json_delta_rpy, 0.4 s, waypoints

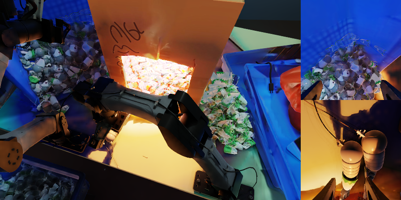R 88 123 426, 1 1 -100, 13 99 1, 48. L 270 361 687, 86 4 -51, 3 -100 -2, 92. Camera -131 -88 1107, 47 15 -87, 30 -95 0

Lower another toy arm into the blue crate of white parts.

{"right": {"position": {"x": -1.8, "y": -5.9, "z": -21.3}, "rotation": {"roll": -1.2, "pitch": 0.5, "yaw": 0.2}}, "left": {"position": {"x": 0.1, "y": 0.0, "z": 0.2}, "rotation": {"roll": 0.0, "pitch": -0.1, "yaw": 0.0}}}
